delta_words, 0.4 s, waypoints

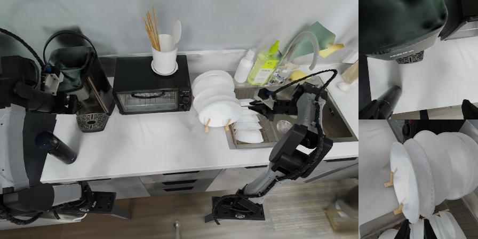R 322 647 457, -72 55 42, 35 -23 91, 18. L -382 551 377, 4 88 47, 100 -2 -3, 93. Camera 863, 2 86 51, 100 -3 0

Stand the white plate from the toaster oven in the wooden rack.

R right 4 up 21 away 1 tipaway 4 cw 1 tipleft 1 close 1 L right 0
